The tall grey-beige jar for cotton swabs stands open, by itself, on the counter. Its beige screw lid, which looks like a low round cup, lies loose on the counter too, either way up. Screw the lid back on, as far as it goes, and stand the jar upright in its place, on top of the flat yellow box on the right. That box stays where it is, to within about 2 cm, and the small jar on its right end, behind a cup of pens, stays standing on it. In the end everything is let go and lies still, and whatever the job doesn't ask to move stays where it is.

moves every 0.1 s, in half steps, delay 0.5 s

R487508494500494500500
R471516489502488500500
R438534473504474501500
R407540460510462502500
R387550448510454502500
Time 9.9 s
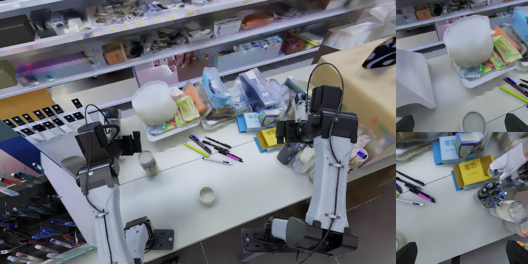C556 R572654348500588547600501498093 L435653351501554584600500499092

R379554447510450504500
R377562449507450505500
R381564447505454505500
R383564448505456505500
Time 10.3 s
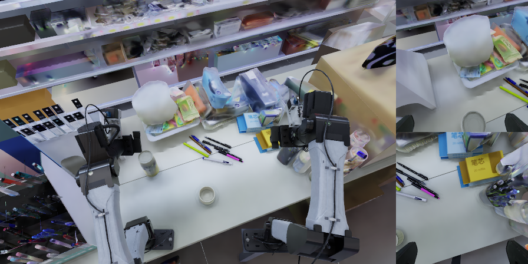C556 R566660346496589545600502506093 L435653351501554584600500499092

R387564448506458503500
R391566449506460503500
R393566449506462501500
R395566450506462501500
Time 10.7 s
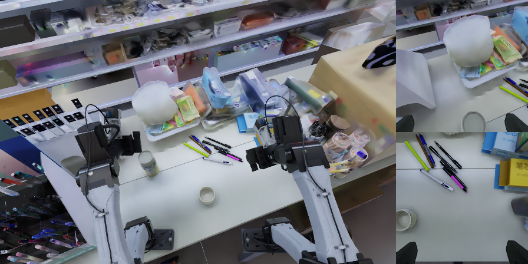C556 R542672336478587544591502541093 L435653351501554584600500499092

R395568452506462501500
R413580461502470498500
R432592468500476498500
R467600482501488496500
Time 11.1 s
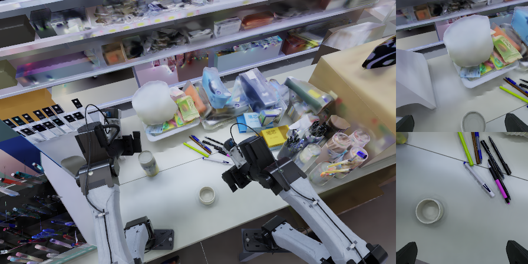C556 R523683328465585539576502565093 L435653351501554584600500499092

R488604490
R503584494
R507562497
R502530500
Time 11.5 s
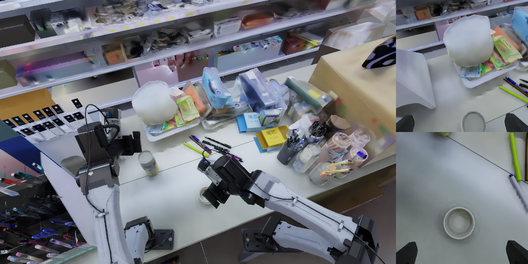C556 R504697320453583531557501582093 L435653351501554584600500499092

R500512502
hold
hold
hold
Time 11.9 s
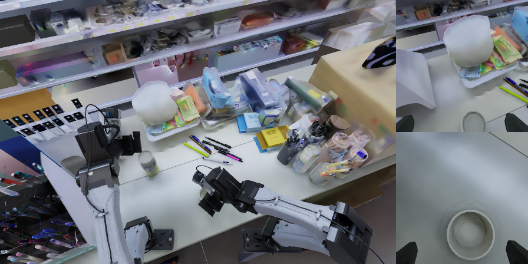C556 R502712318454584529554501584093 L435653351501554584600500499092

R499506508
R500512510
R502528514
R503538519
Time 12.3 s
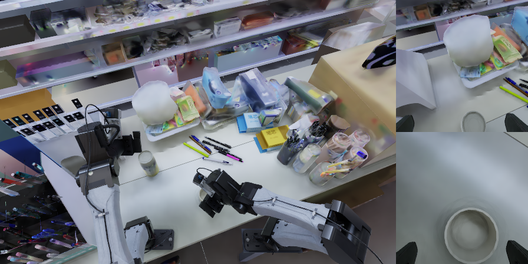C556 R502714318454584529554501584093 L435653351501554584600500499092

R505542517
R507538509
R504526503
R504518501
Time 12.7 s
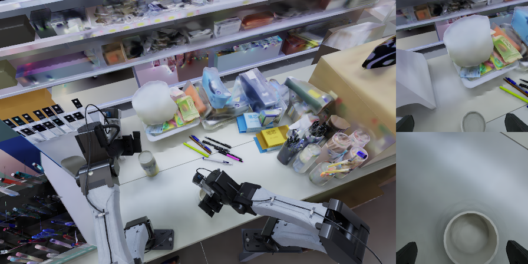C556 R501715319453583530555500584093 L435653351501554584600500499092

R502510500
R502504502
hold
hold
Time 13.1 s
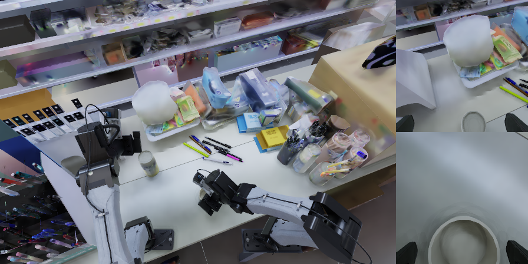C556 R502721321455583531557500582093 L435653351501554584600500499092

R500500500500496502460
R500500500500496502460
R498500500500496502470
R498500498500496500480
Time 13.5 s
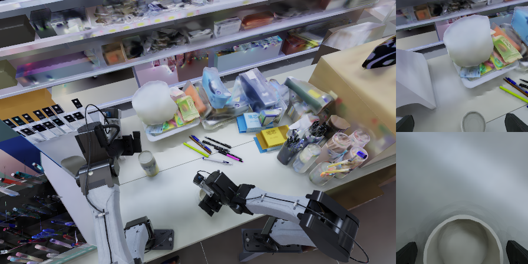C556 R502723321455584531556499583093 L435653351501554584600500499092

R500500500500498500480
R500500500500500500480
hold
hold
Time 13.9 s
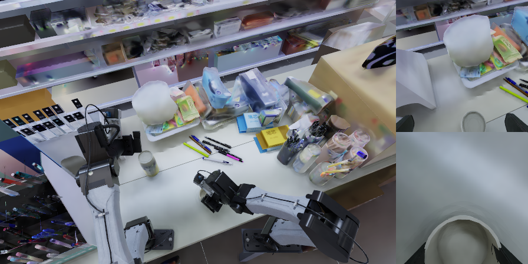C556 R502723322454583531556500583063 L435653351501554584600500499092

hold
hold
R500486500
R500470500
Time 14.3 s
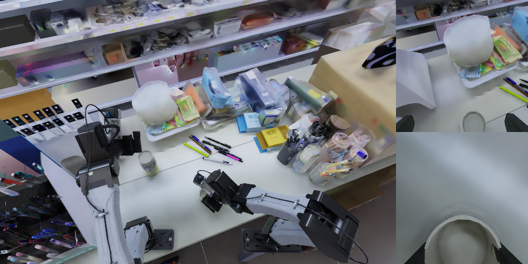C556 R502723321454583530555500584063 L435653351501554584600500499092

R498432502 L513502498506508499500
R488394508501502506490 L523504496510514500500
R460370530501512531490 L557508487523534498500
R442366545500520549490 L582508482535552496500
R441386551487530565490 L606510473541566495500
R436400554477536575490 L618512472543574495500
R440394557467536586490 L625514469545578496500
R447396550461530587490 L628516465545580496500
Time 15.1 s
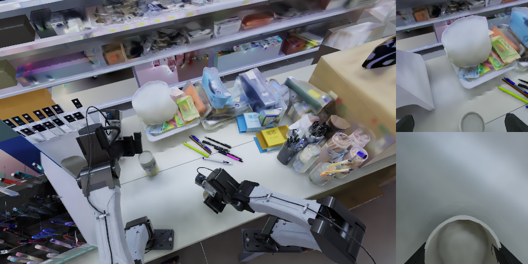C556 R505717320458587527555501583063 L436654351503552586600499497092

R462396544455522588490 L626522461539580495500
R474400536450514589490 L623524458536578494500
R496396526446502588490 L611524456532572493500
R512400514443490586490 L600526458526566492500
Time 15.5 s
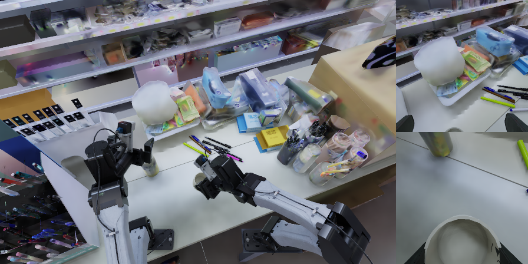C556 R496701330437570534564522574063 L449655349528529592595503470092

R531404497444474578490 L587530464519560493500
R542408481443462571490 L580536469513554494500
R538440468449460550490 L572536472509548495500
R529468462452462530490 L563532474507544497500
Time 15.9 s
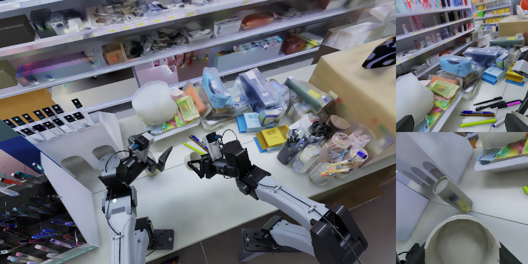C556 R491682342415535539552560561063 L467655346562503578577519439092

R512494467461472514490 L546528479502534498500
R504502478472482507490 L533524483498524500500
R500504488483490503490 L520520487494514499500
R501504496489496502490 L512508490496510499500
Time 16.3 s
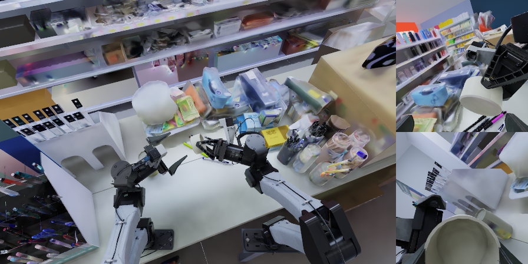C556 R497662347405498531516583554063 L481657341583488554555534424092

R500502498492498501490 L505508493496506499500
L505506493
L503506492
L503506492
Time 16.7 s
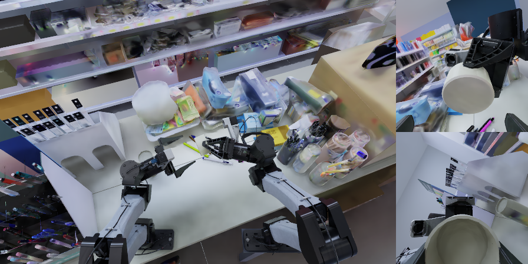C556 R499659343402493519501591542063 L489660339591485539542537417092

L503504494
L503502496
hold
hold
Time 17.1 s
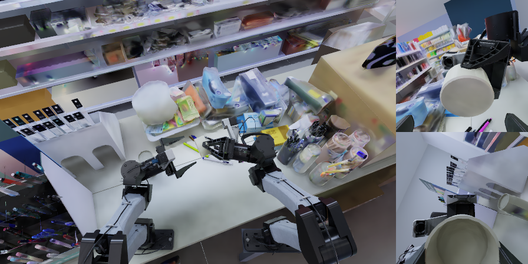C556 R499659342402493517500592539063 L489660339591485538541537416092

hold
hold
L508498501
L514498502
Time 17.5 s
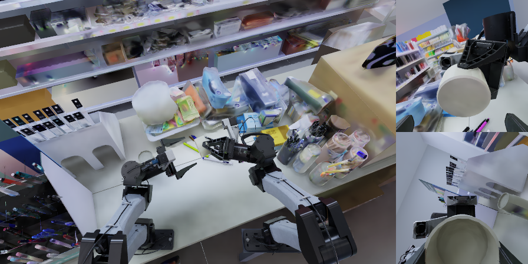C556 R499660342402493517500593538063 L490661338592485537540536415092

L525494508
L533488518504494501500
L532480524508490499500
L525470531513488498500
L517468531513488498500
R496498497 L514468527512490500500
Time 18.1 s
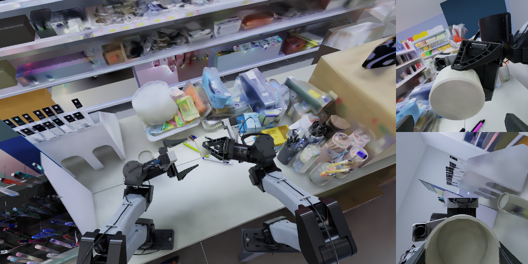C556 R499660342402493517500593537063 L492662337593486534537533413092

R495498493 L509470520512494500500
R494500489502494500490 L506470515514496500500
R492500486502492498490 L504470511512498500500
R492500486502492498490 L504472511512498500500
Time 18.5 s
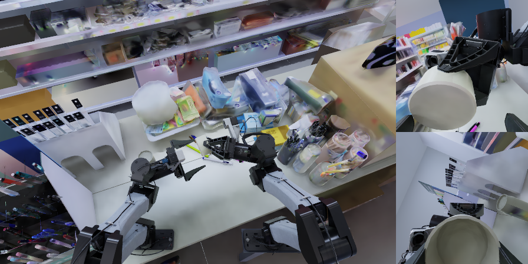C556 R501660344402493520501593537063 L498664338593487534537531412092

R492500486502492498490 L504470511512498500460
R494500487502492498490 L505472509512498500460
R494500489502492500490 L507476497510504502469
R494502489500492500490 L510480491510508502487
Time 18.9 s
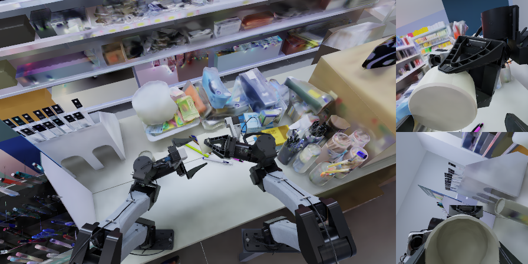C556 R501660345403493522502593537063 L498663339592488536538531413092

R492504486500490498490 L510480491508506501493
R492508485498490498490 L507482495508504499500
R492506485498490498490 L505482495506504499500
R492506485498490498490 L505484495506504499500
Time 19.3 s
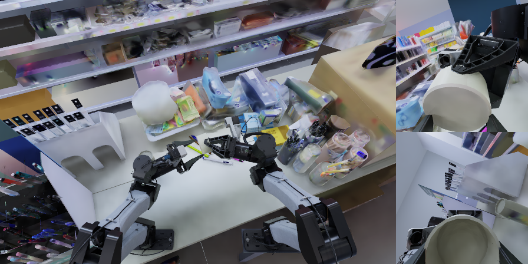C556 R501659345403492522502592538063 L498662342590487541543532415052

R492506485498490498490 L505482495506504499500
R492506485498490498490 L505482495506504499500
R492506485498490498490 L505482495506504499500
R492506485498490498490 L505482495506504499500
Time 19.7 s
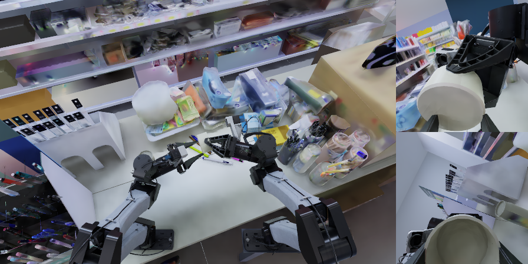C556 R501659345403492523502592539063 L498662342591487539541533415044

R492506485498490498530 L505482495506504499500
R492506485498490498530 L505482495506504499500
R495504491498494498520 L503484496506502499500
R509498520500510502500 L495500503
R511494528502516502500 L495504505
R509494528502516502500 L495504505
R508496526500514502500 L495506505
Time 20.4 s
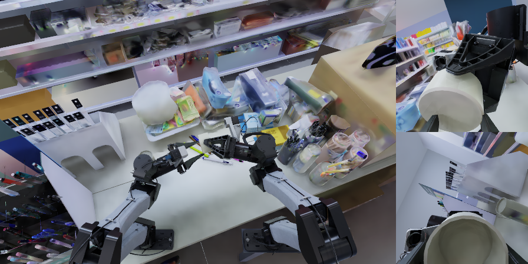C556 R500659342402493517500592538081 L499661341592486537539534415043

R508496524500514502500 L495506505
R517496519500510502500 L487506504
R524498512 L482508501
R544498505 L462506518482490501500
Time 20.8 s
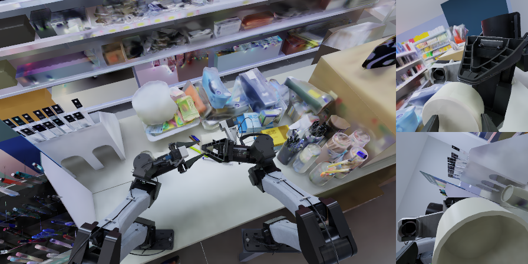C556 R499660340401494511499592538091 L500659340593485535538536415043

R557500500 L448506532467486501500
R552506491494492499500 L430492553450478496500
R538512480490488498500 L421466570443472490500
R516518476488486498500 L412454562438468485500
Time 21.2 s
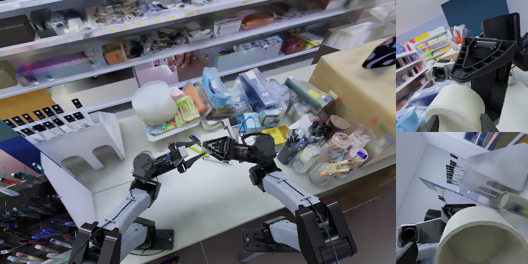C556 R500659343402493517500592539091 L499659340592485536539537415043

R504520478486488498500 L408450551436464483500
R499520482488490498500 L406448529437462479500
R498518486490492498500 L406444514439460475500
R498518487490492498500 L410444493442456472500
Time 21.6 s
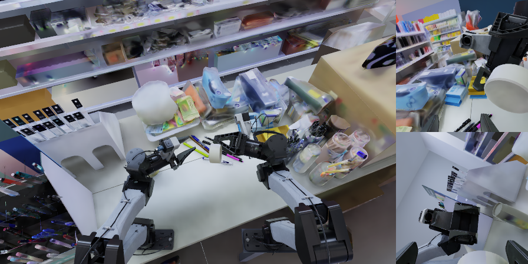C556 R510657346403491522501590543091 L489661349586496550550519415043

R498516487490494498500 L415446477444454470500
R500514490492496499500 L424448457445454468500
R499508494 L432448444445452466500
R501502496 L449450428447452465500
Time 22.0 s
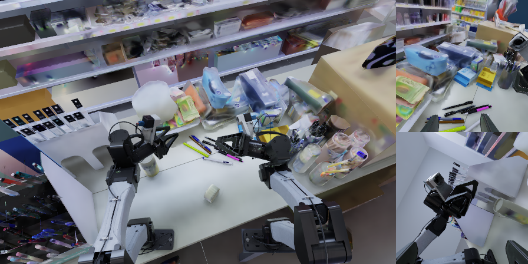C556 R511657345402491520500591542091 L473658357573515566568480429043

L461452420451452463500
R492502499503500496500 L481456410452450461500
R484504499507500495500 L494460406454450460500
R457504501527502486500 L495476422452450457500
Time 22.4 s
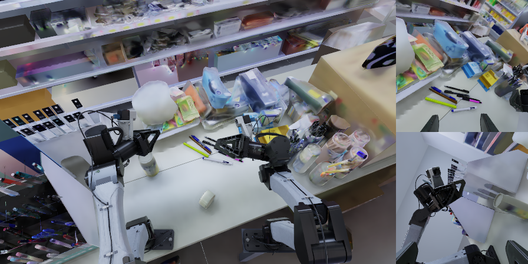C556 R511659344402493518500592539091 L458652351558532575577447463043

R435502503543504477500 L489490443452450459500
R405498512569508465500 L468518484448450459500
R386486523594510459500 L449542514442446460500
R371492533605512453500 L436564528434442458500
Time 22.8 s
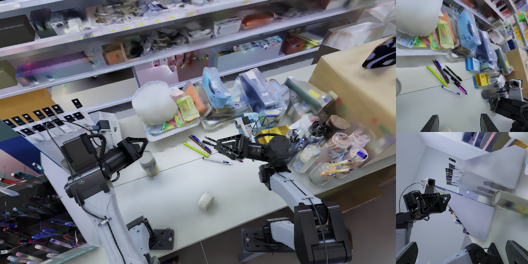C556 R511661344402495517501594534091 L453647335545547576568427505043

R363508544606516447500 L434572527430438460500
R359524551601518444500 L437574524431434464500
R359526555599520442500 L437576522432432470500
R360524557597520442500 L438580518433428474500
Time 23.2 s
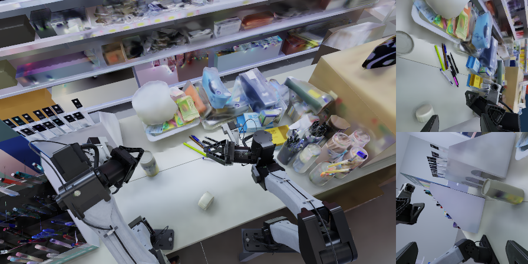C556 R499669341401508513513592536091 L451646326536558573548421539043

R363522556595520443500 L439584514433424478500
R381528555583520451500 L442586508434422485500
R400536552572518460500 L444590505431420488500
R437532546551516472500 L443592500432416494500
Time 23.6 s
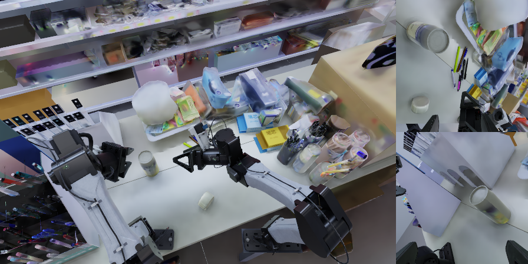C556 R475674341406528518532564570091 L441656331530575558517435574043

R461518540535512486500 L443592498435414501500
R479492529523508496500 L444590495439414510500
R481476519518504501500 L447586491441416514500
R480470513514502502500 L458570487453430514500
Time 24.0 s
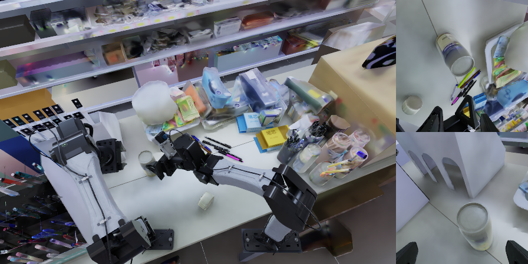C556 R451685345418545536547517586091 L431669336521590538480466592043

R480472509511500504500 L466554486463444514500
R479472506511500504500 L480532486476464510500
R481476507510500504500 L490522488485478508500
R483480503508500501500 L496516489489486504500
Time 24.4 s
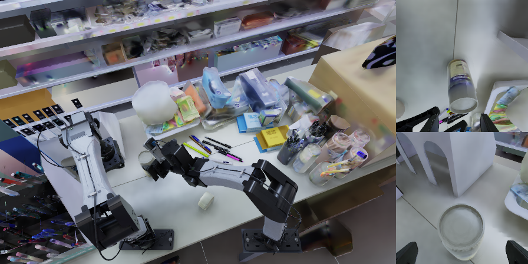C556 R449691348423547544552505586091 L424680337510598517451490586043

R489490502 L500514490491490503500
R496496501 L502514490492494501500
L504514490492494499500
L501512492494496499500
